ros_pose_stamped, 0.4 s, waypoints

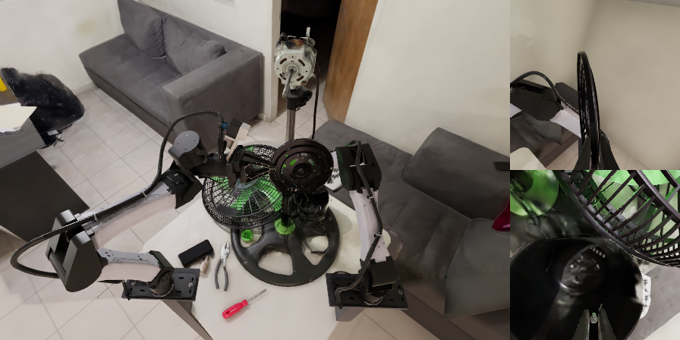R 467 -193 187, 17 16 -97, 94 25 21, 7. L 160 -12 710, -13 -98 12, -93 16 32, 6. Camera -247 -6 1200, 63 5 -78, 4 -100 -3
right_pose: {position: {x: 0.4672, y: -0.1930, z: 0.1871}, orientation: {x: 0.600, y: 0.791, z: 0.118, w: 0.020}}
right_gripper: {position: 0.0068}
left_pose: {position: {x: 0.1600, y: -0.0121, z: 0.7096}, orientation: {x: 0.513, y: -0.421, z: 0.394, w: 0.636}}
left_gripper: {position: 0.0058}

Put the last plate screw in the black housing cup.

right_pose: {position: {x: 0.4642, y: -0.1971, z: 0.1748}, orientation: {x: 0.610, y: 0.784, z: 0.115, w: 0.019}}
right_gripper: {position: 0.0000}
left_pose: {position: {x: 0.1586, y: -0.0296, z: 0.6526}, orientation: {x: 0.575, y: -0.365, z: 0.366, w: 0.634}}
left_gripper: {position: 0.0000}
